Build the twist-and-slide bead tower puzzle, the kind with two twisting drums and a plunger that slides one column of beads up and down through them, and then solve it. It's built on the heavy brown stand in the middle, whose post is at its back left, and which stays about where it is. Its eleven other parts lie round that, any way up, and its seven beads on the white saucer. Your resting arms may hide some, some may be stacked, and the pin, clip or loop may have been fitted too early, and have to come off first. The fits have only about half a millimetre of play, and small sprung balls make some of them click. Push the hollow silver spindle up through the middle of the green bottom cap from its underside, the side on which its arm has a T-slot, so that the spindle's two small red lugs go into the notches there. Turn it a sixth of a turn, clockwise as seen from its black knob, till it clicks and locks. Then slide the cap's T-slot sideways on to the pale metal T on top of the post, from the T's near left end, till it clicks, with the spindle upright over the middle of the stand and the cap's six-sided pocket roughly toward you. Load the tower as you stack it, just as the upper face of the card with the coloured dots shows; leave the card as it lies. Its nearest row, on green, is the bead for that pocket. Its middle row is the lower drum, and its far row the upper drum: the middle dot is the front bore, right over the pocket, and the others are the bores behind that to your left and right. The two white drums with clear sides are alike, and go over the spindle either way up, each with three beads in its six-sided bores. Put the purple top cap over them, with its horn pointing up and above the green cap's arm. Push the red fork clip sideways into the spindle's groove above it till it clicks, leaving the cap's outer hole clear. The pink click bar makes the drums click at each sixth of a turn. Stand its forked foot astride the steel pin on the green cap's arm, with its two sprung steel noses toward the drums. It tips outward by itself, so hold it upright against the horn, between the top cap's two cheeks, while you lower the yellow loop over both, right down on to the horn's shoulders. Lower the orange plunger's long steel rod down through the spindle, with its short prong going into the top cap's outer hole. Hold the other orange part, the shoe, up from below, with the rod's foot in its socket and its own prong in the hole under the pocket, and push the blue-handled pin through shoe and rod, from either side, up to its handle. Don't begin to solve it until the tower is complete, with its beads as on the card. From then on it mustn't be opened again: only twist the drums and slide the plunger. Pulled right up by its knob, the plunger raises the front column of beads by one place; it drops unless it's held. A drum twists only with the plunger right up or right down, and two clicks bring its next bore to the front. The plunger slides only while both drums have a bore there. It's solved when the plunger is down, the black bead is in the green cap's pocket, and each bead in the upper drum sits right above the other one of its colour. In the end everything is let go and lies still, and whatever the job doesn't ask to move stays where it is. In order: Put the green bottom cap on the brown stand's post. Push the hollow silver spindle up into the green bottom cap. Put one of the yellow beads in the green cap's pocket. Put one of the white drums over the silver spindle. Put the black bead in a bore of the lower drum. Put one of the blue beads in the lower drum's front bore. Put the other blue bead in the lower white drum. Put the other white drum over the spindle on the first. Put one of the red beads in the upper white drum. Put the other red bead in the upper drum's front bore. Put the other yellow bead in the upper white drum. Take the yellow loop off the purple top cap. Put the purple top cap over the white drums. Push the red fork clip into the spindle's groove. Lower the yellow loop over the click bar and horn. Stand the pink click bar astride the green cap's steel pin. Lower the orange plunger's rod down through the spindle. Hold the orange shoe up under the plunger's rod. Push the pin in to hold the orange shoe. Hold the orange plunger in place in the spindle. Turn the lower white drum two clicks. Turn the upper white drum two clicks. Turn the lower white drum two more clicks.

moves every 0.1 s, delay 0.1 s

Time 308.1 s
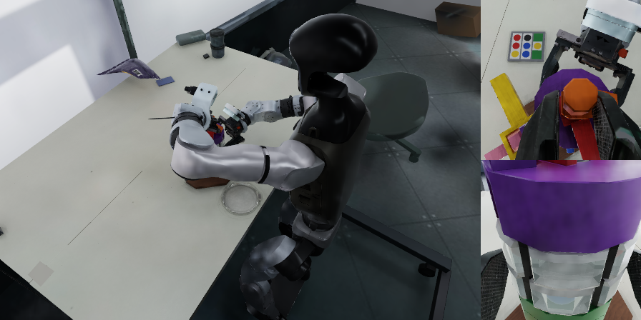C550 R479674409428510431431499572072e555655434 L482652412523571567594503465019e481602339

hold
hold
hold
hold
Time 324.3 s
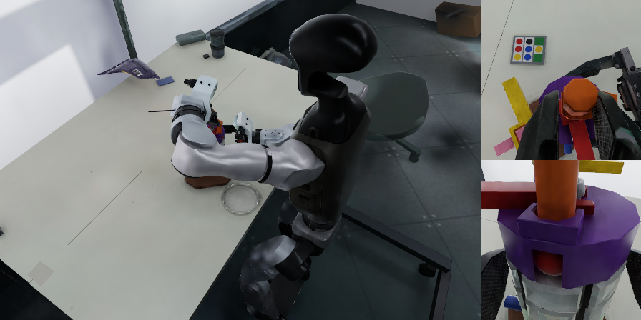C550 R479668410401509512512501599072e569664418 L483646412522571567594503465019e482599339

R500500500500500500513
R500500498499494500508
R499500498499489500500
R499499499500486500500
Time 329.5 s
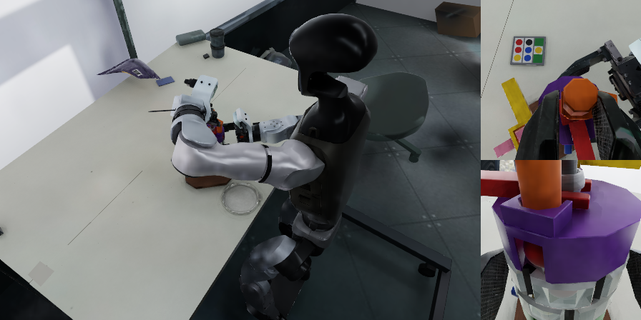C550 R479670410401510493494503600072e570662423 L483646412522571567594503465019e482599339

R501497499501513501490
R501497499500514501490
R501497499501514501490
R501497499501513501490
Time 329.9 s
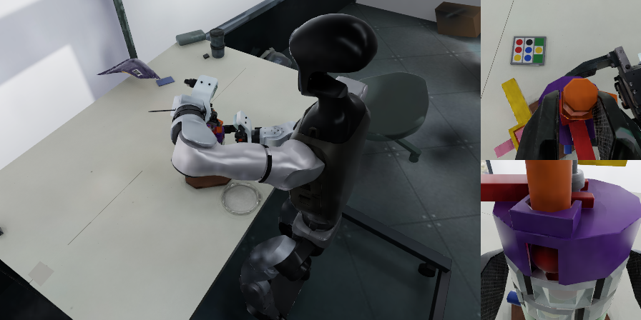C550 R479670410401511509509503600072e569664418 L483646412522571567594503465019e482599339

R501497499501513501490
R501497499501513501490
R501497499501513501490
R501497499502508501490
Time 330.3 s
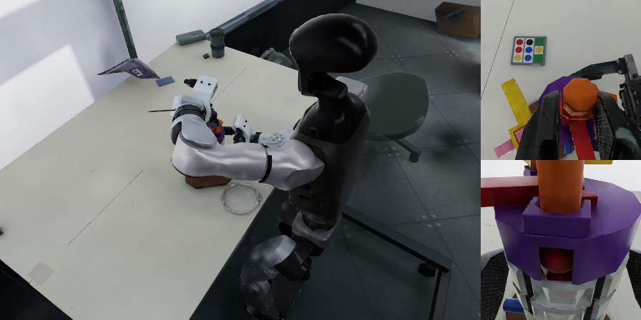C550 R479670410403511523524504597072e568666413 L483646412522571567594503465019e482599339

R501497498502504501490
R501496498
R501496498
R501497498
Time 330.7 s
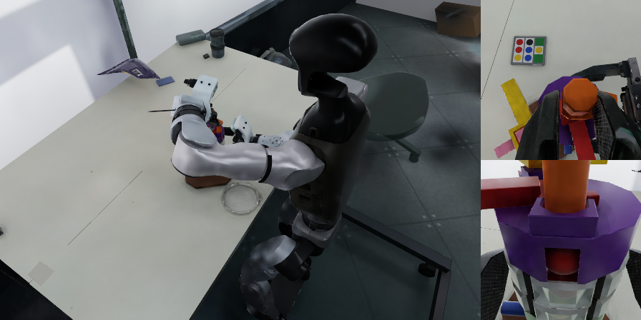C550 R479670410405511528528503596072e567667411 L483646412522571567594503465019e482599339

R501496498
R501496498
R501497498
R500497499
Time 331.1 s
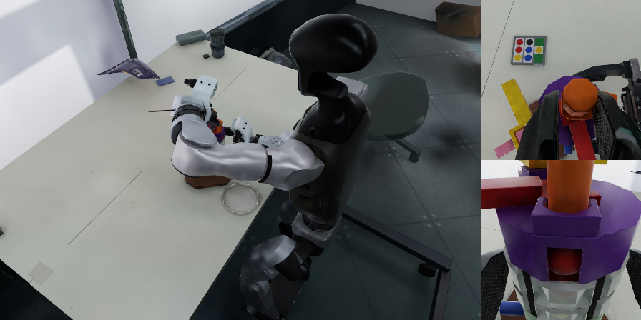C550 R479669410405511529529502596072e567667411 L483646412522571567594503465019e482599339

R500497499
R500497499
R500498499
R500498499
R500498499
R500498499499500501514
R500498499499500501513
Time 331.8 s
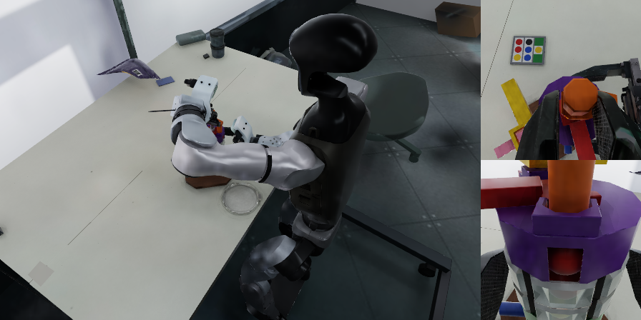C550 R479669410405510529529502596073e567667411 L483646412522571567594503465019e482599339

R500502500500500499509
R500508500501500497500
R500507500
R500505500
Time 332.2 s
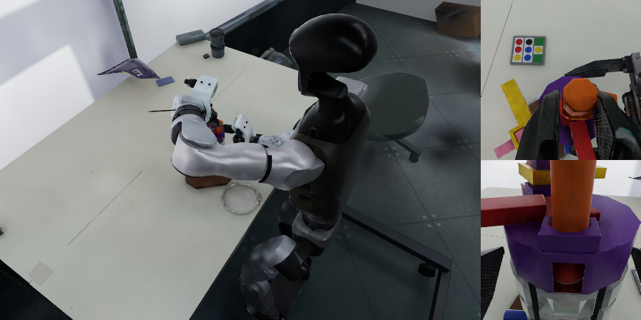C550 R479667410405508529529503596084e567667410 L483646412522571567594503465019e482599339

R500506500
R500508501
R500509501
R501509500
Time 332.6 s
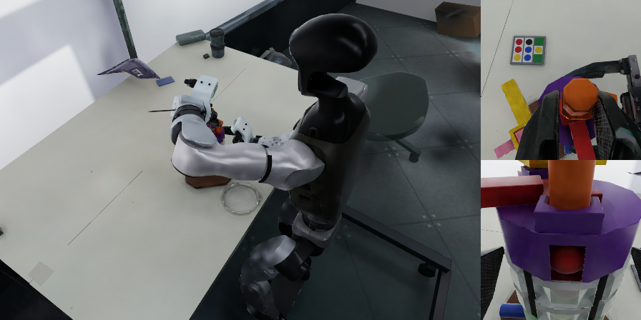C550 R479670410405509530530502595084e567667410 L483646412522571567594503465019e482599339

R501508500
R500507499
R500507499
R500505499
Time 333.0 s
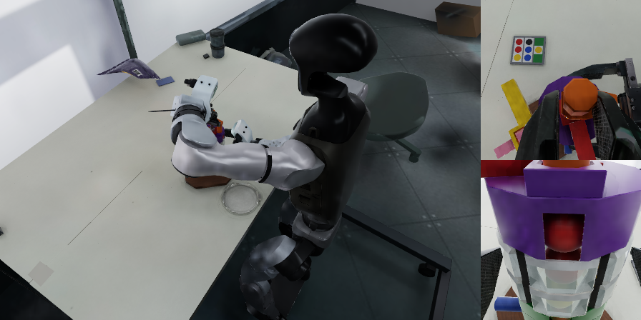C550 R479673411405509530530502595084e567667410 L483646412522571567594503465019e482599339

hold
hold
hold
R500500500500500500481
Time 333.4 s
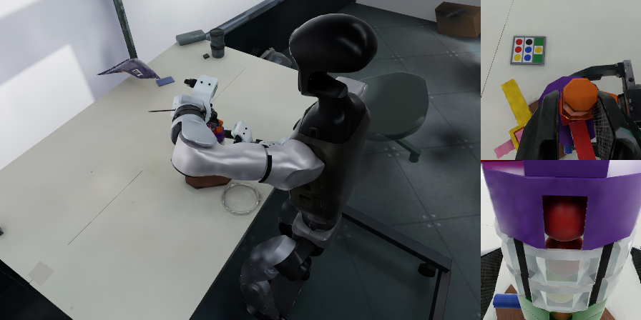C550 R479674410405509530530502595084e567667410 L483646412522571567594503465019e482599339

R500500500501500500481
R500500500501500500490
R500500500500500500493
R500500500500500500493
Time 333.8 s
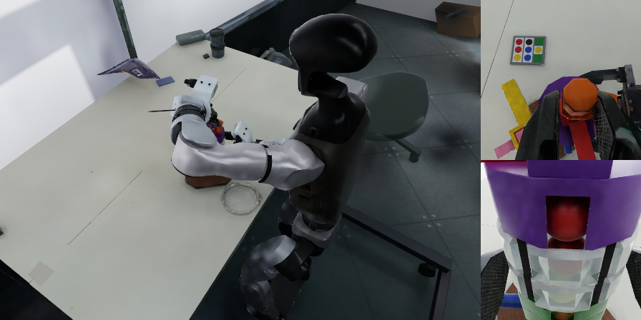C550 R479674410405509530530501595072e567667410 L483646412522571567594503465019e482599339

R500500500500500500493
R500500500500496500490
R500500500500491500490
R500500500500488500490
R500500500500488500490
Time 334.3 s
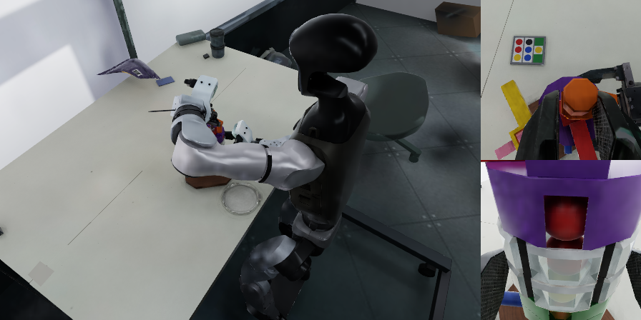C550 R479674410403509524524501597072e568666412 L483646412522571567594503465019e482599339

R500500500500488500490
R500499499500488500490
R500500500500488500490
R500500500500487499490
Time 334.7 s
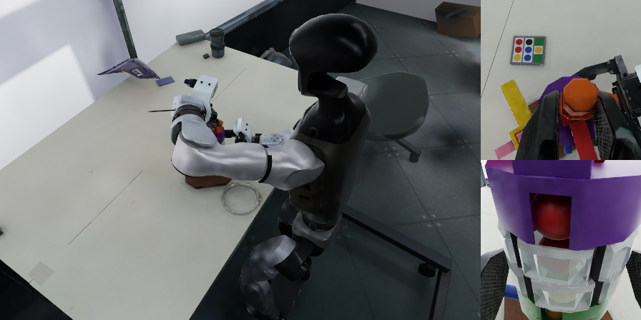C550 R479674410401508511511500599072e569665417 L483646412522571567594503465019e482599339

R500500500500487499490
R500500500499487500490
R500500501499488500490
R500500500500488500490
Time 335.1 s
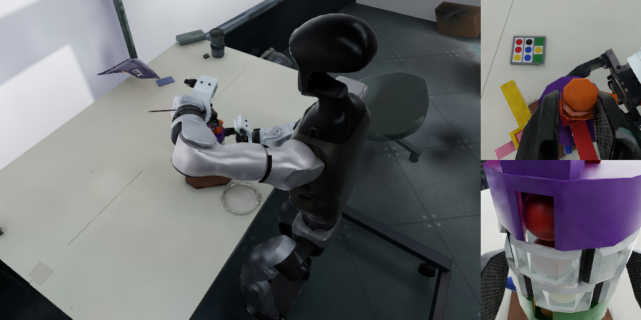C550 R479674410401509495495500600072e570663422 L483646412522571567594503465019e482599339

R500500500500487500490
R500500501500487500490
R500500501500487499490
R500500501500487499490
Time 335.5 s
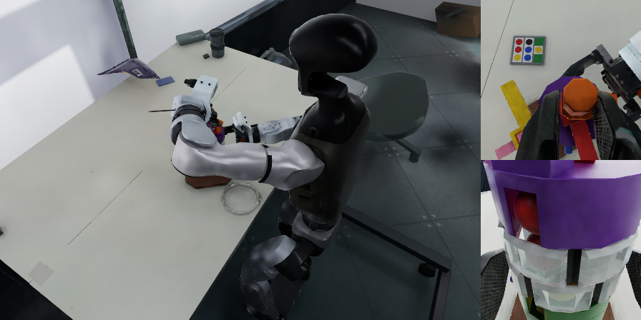C550 R479674410402508482482500598072e569661426 L483646412522571567594503465019e482599339

R500500501500487499490
R500500501500488500490
R500500501500488500490
R500500501500487500490
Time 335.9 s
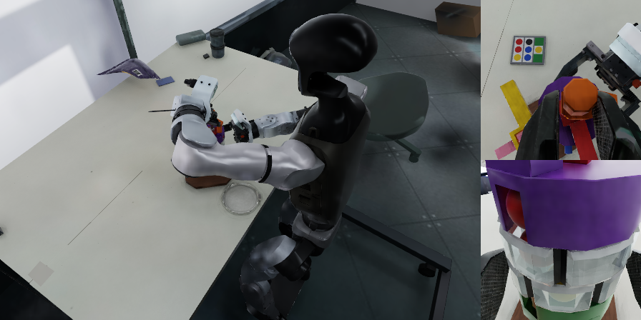C550 R479674409406509468467500595072e567659429 L483646412522571567594503465019e482599339

R500500501500487499490
R500500501500487499490
R500500501500487499490
R500500501500487499490
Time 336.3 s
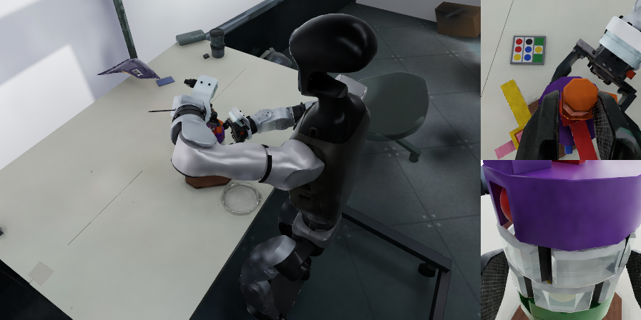C550 R479674409413509452452500588072e563658431 L483646412522571567594503465019e482599339

R500500501500488499490
R500500501500488500490
R500500501500488500490
R501500501500488499490
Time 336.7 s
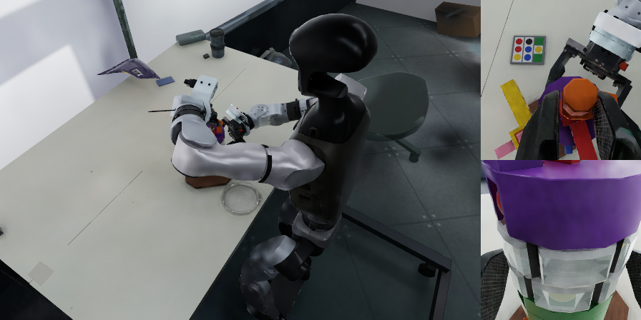C550 R479674409420509441441500581072e560656433 L483646412522571567594503465019e482599339

R500500501500492499490
R500499501500496499490
hold
hold
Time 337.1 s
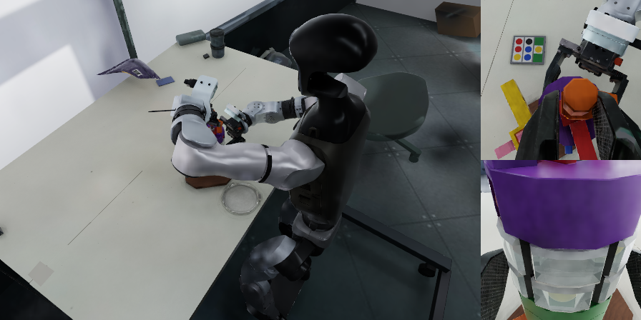C550 R479674409426509433433499574072e556656433 L483646412522571567594503465019e482599339

hold
R500499501500499499514
R500499501500499499513 L500499500
R499498502500504500509
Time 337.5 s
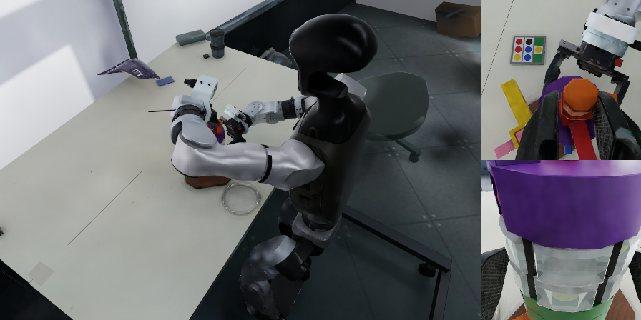C550 R479674408426509433433500574075e556656433 L483646412522571567594503465019e482599339

R497496505500511502500
R498495504500514502500
R497495505500515502500
R497495505500515501500
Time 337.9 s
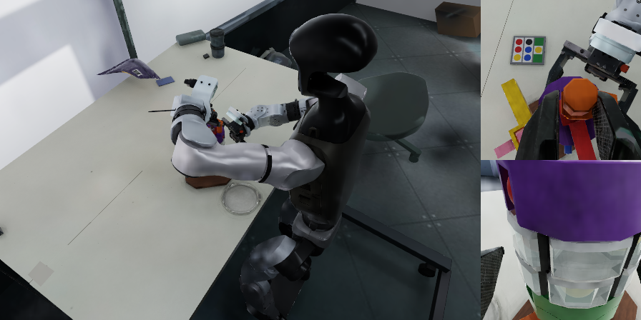C550 R480675408421510440440501580084e560657432 L483646412522571567594503465019e482599339

R497495505500515501500
R497496505501515501500
R497496505501515502500
R498497505501515501500
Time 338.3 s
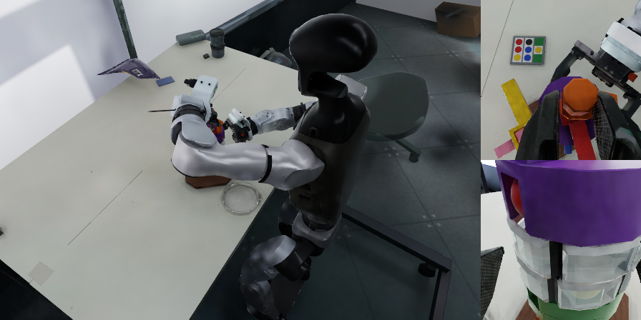C550 R479675408412510454454501589084e565658431 L483646412522571567594503465019e482599339

R498497504500515501500
R499497504500515501500
R499497503500514501500
R499497503500514501500
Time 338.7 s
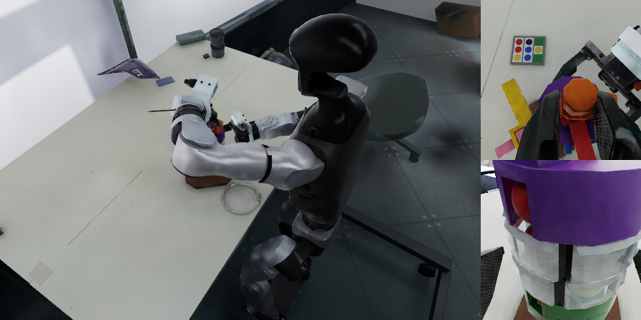C550 R479674409405510470470501595084e568660428 L483646412522571567594503465019e482599339

R499498503500514501500
R500499503500515501500
R500499503500515500500
R500499502501514500500
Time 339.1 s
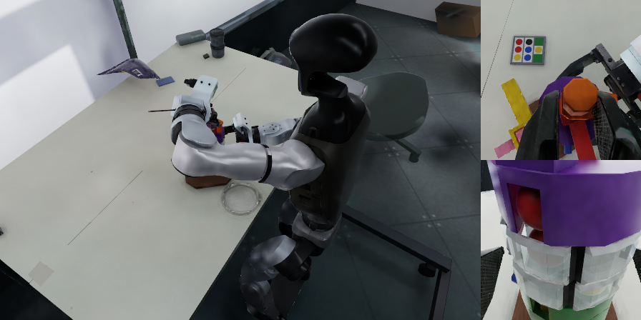C550 R479674409402509484484501599084e569662424 L483646412522571567594503465019e482599339

R500498502501514500500
R500499501500514500500
R500499501500513501500
R501500501500508500500
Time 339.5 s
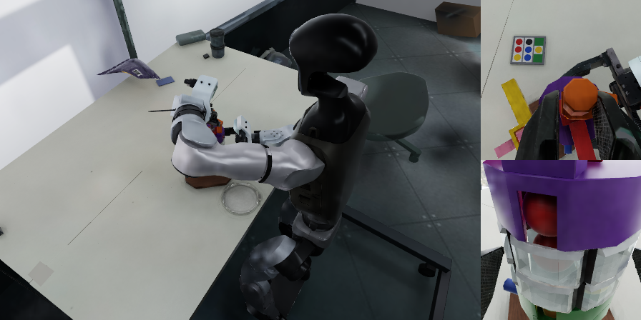C550 R479674410400509503503501600084e569664420 L483646412522571567594503465019e482599339

R502500501501504500500
hold
hold
R501500500500500500480
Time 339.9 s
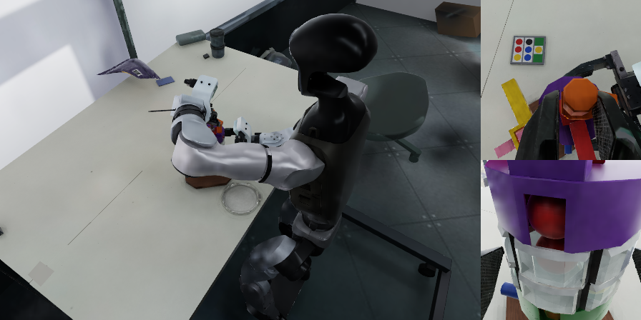C550 R479674410401509508508501600084e569665418 L483646412522571567594503465019e482599339

R501500500500500500480
R501500500500500500490
R500500500500500500493
R500500499500500500493
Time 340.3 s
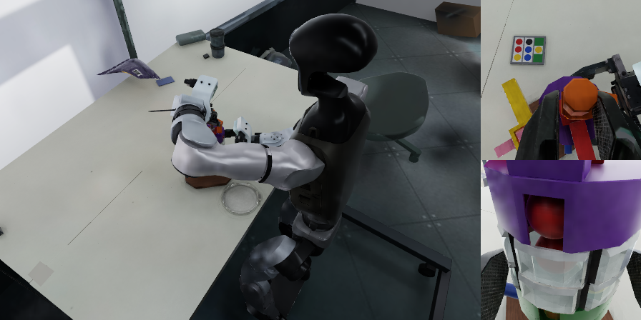C550 R479674410401509508508501600072e569665418 L483646412522571567594503465019e482599339

R500500499500500500493e501501495
R501500500500496500490
R501501501501492500490
R501500500500489500490
R500500500500488500490
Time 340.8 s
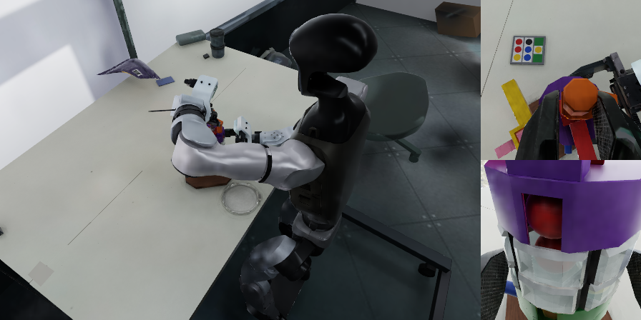C550 R479674410400509503503499600072e570664418 L483646412522571567594503465019e482599339

R500501500499488500490
R500501500499488500490
R500500500499488500490
R500500501500487500490
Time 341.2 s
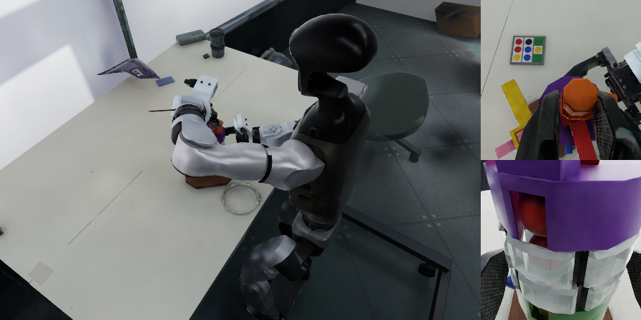C550 R479674409401509489489499599072e570662423 L483646412523571567594503465019e482599339

R500501501500487500490
R500501501500487500490
R500501501500488499490
R500501501500488499490
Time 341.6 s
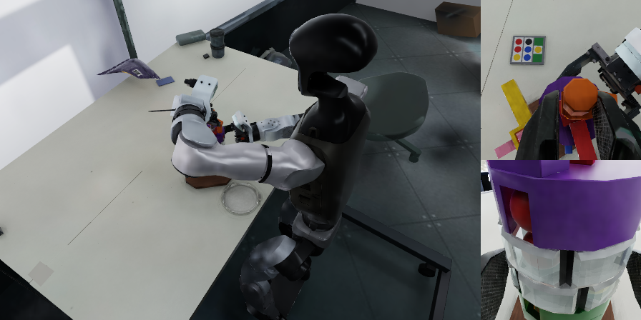C550 R479674409404508474474499596072e568660427 L483646412523571567594503465019e482599339

R500501501500488499490
R500501501499487499490
R500501501500487499490
R500501501500487499490
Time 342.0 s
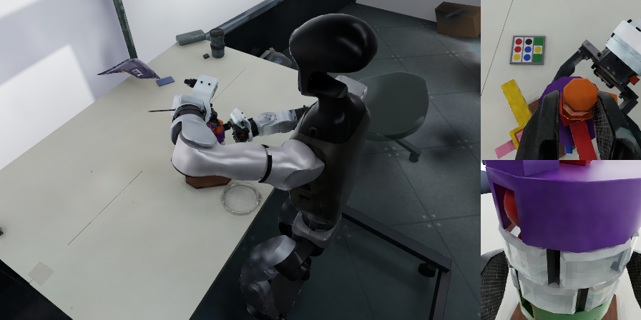C550 R479674409409509460460499592072e566659430 L483646412523571567594503465019e482599339

R500500501500488499490
R500500501500488499490
R500500501500488499490
R501501501500487500490
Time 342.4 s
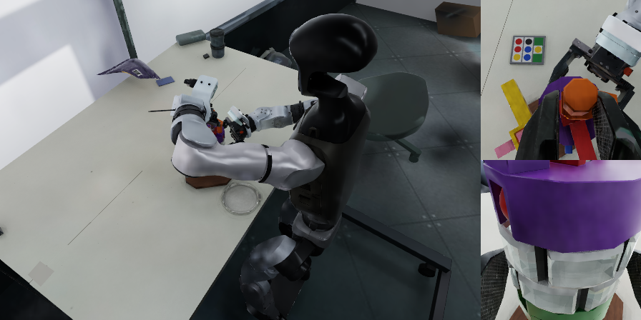C550 R479674409416510447447498585072e562657432 L483646412523571567594503465019e482599339

R501501501500487500490
R501501501500487499490
R501501501500487499490
R500501501500488499490
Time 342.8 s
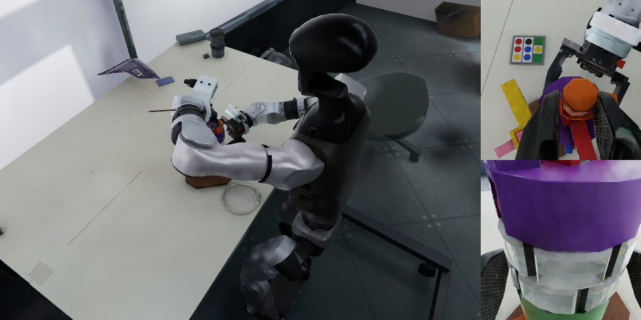C550 R479674409425510435434498575072e557656433 L483646412523571567594503465019e482599339

R500501501499488499490
R500500501499488499490
R500500501500488499490
R500500501500488499490
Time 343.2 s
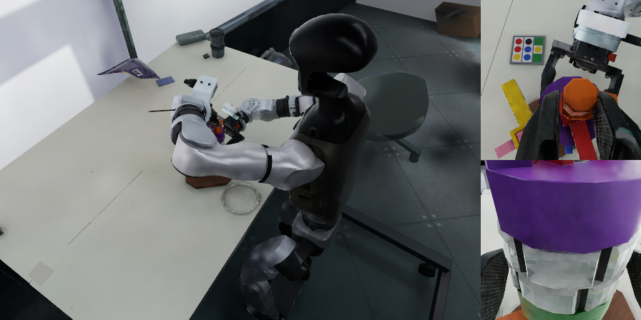C550 R479674408434510426425498566072e552655433 L483646412523571567594503465019e482599339

R500500501500492499490
R500500502499497499490
hold
hold
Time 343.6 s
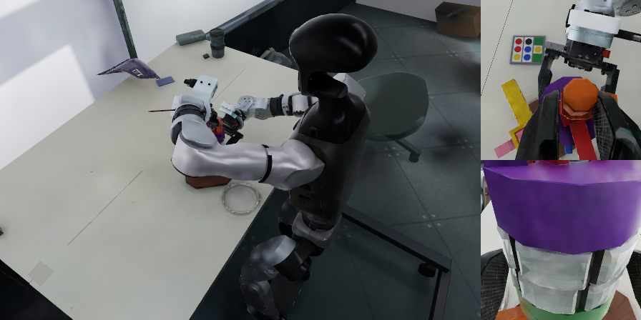C550 R479674408442510419419499559072e546653432 L483646412523571567594503465019e482599339

hold
R500500501500499500514
R500500501500499500513
R499499502500500500509
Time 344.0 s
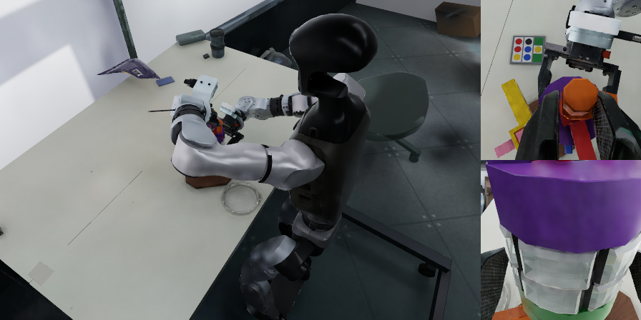C550 R480674408443510419418499557079e546653432 L483646412523571567594503465019e482599339

R497496504
R497495504
R497495503
R498497502 L500503500
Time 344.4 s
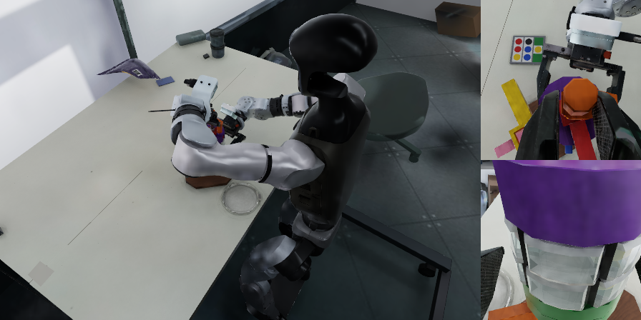C550 R480674408443511418418499557084e546653432 L483646412523571567594503465019e482599339

R499499501 L500505500
L500508499
L501510499
L501509498499501500490
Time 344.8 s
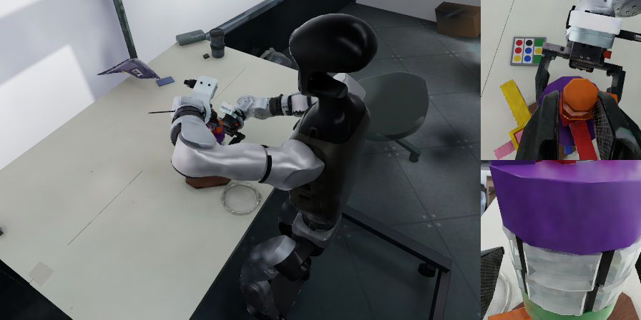C550 R480674408443510418418499557084e546653432 L483646412523570567594503465019e482600339

L501510498
L501511497
L501510497
L501511497498501500490
